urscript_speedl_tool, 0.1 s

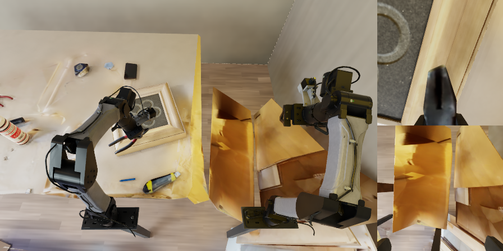R 371 623 398, -2 90 44, 100 3 -1, 92. L -209 830 446, 17 98 10, 58 -2 -81, 27. Camera 936, 1 86 51, 100 -1 0

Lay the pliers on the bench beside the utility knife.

speedl(in_tool([0.000, 0.000, 0.000, 0.00, 0.00, 0.00]), a=5) # right
rq_move(0) # right
speedl(in_tool([0.075, 0.118, 0.032, -0.07, -0.01, 0.30]), a=5) # left
rq_move(255) # left
